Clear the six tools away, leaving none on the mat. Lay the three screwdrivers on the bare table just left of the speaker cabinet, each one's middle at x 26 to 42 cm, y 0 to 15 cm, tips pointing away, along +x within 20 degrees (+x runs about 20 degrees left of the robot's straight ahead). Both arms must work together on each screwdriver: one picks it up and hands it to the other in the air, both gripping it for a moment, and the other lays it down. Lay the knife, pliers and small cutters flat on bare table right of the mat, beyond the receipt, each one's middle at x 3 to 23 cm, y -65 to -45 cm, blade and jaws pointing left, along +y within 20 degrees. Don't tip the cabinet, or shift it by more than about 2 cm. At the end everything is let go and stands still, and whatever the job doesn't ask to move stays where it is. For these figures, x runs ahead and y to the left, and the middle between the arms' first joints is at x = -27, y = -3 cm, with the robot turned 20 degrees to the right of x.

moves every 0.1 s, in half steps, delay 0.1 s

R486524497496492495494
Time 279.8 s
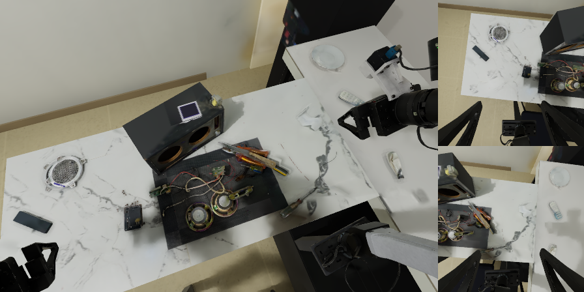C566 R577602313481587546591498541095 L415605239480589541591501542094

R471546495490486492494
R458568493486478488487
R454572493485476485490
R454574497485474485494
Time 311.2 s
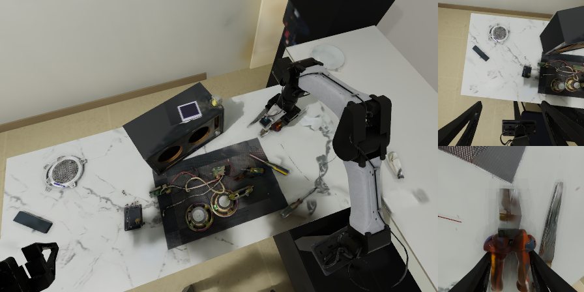C566 R554679351491599492433500575059 L415605239480589541591501542094

R512514502
R511512504
R512514502
R512512502
R508508502500496496514
R504502500500496496514
R504476500500496496513
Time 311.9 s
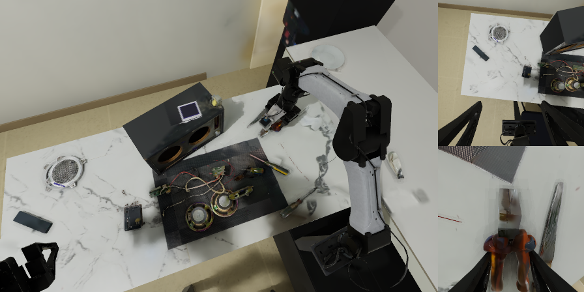C566 R554680351491599492433501575071 L415605239480589541591501542094

R504444500
R505418491502504497500
R505402478501514494500
R506418453499528493500
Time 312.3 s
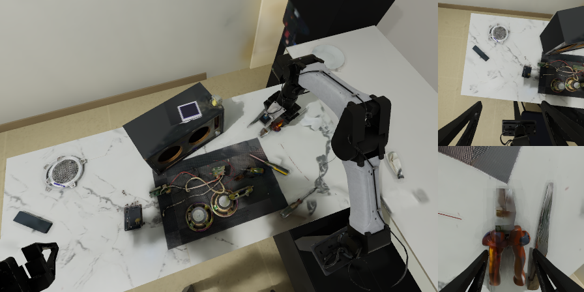C566 R554676351492599491435502576072 L415605239480589541591501542094

R503418445504538493500
R502422439508546493500
R499430452513550493500
R497440460515554494500
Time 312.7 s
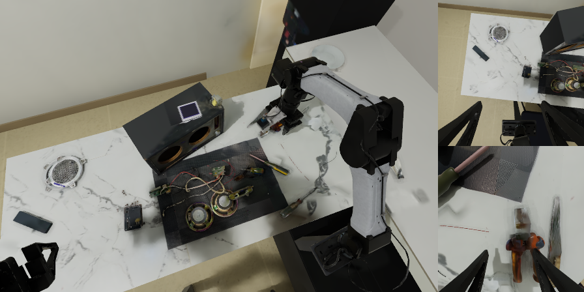C566 R553671339494599488451508587072 L415605239480589541591501542094

R498446462515556494500
R498448462515556494500
R498448462515556494500
R497448464516556495500
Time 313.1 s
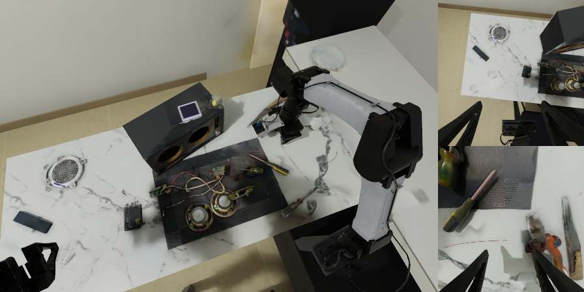C566 R552669329496599489478509597072 L415605239480589541591501542094

R498452462516556495500
R498456462515556494493
R496460461515556494493
R496466461515556494488
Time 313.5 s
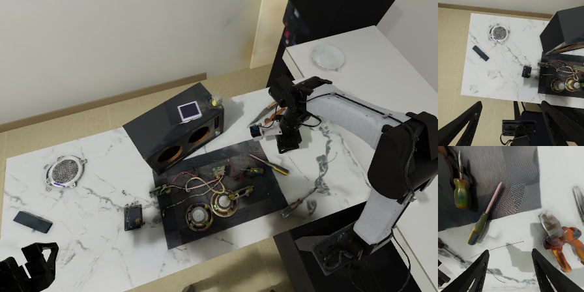C566 R551668320498600491504509600063 L415605239480589541591501542094

R497470460516556495492
R498472462516558495489
R499470470515554497493
R497468485517542498500
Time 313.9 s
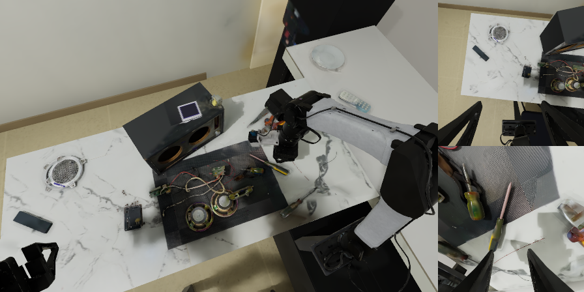C566 R550669311500600492526508596051 L415605239480589541591501542094

R499470490516536500492
R499470493516532500492
R500470491514528499500
R498468495514524499500
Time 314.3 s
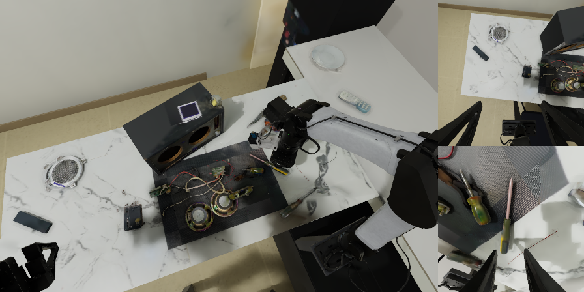C566 R550669307501600493541506591043 L415605239480589541591501542094

R498468499515520502500
R501470498515518502500
R501470498513518501500
R499470497513518501500
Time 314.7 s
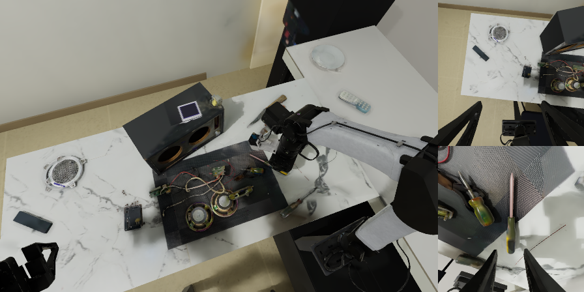C566 R549670304502600493550505587043 L415605239480589541591501542094

R498468503513512501500
R502468508513508501500
R502466513514504503500
R502466513514502503500
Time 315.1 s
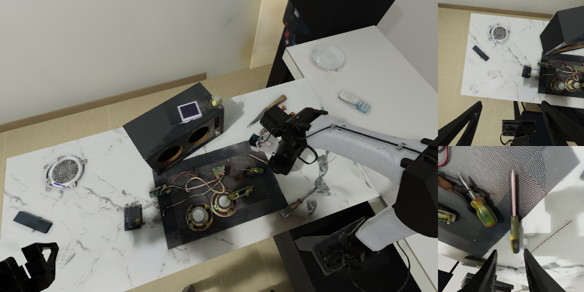C566 R549670303502600493554505584043 L415605239480589541591501542094

R502466513514500503500
R501468514514500503500
R502472513511500501500
R502484508506498501500
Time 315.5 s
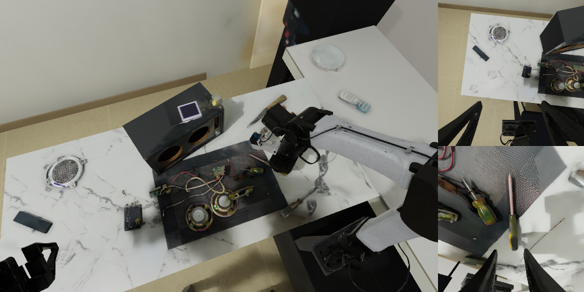C566 R549667304500600498555502584043 L415605239480589541591501542094

R502494505
R501496503
R499496502
R499496502
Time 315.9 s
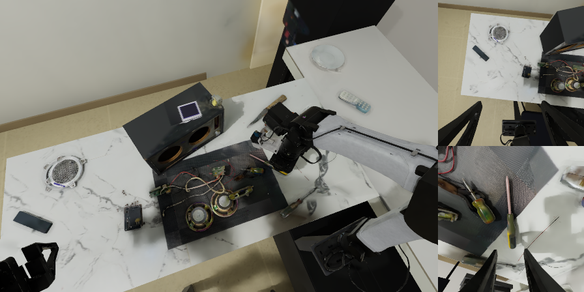C566 R549666305501600498554501584043 L415605239480589541591501542094

R499496502
R499496502
hold
hold
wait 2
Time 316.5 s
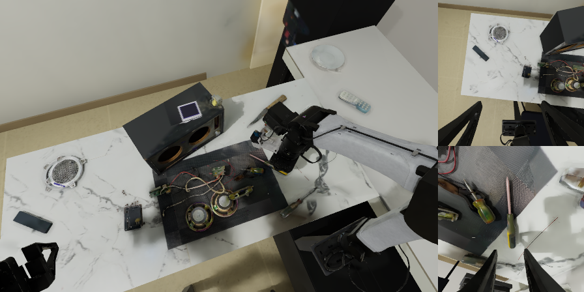C566 R549666305501600499554501584043 L415605239480589541591501542094

hold
R498520503500496500500
R494540506500490500500
R494564506500490500500
R499588502499492497500
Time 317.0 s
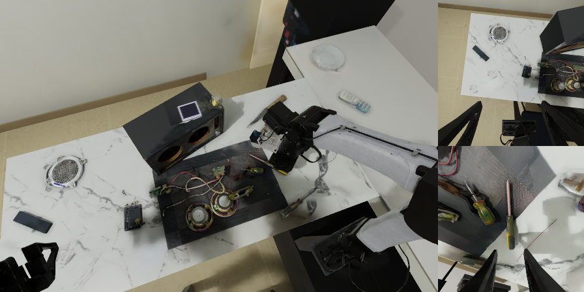C566 R548668306499600501551500586043 L415605239480589541591501542094

R504596497496496495500 L513506505502498497500
R503590499 L527512508505496496500
R499566502 L547520515509494491495
R499552502 L557520518512490491495
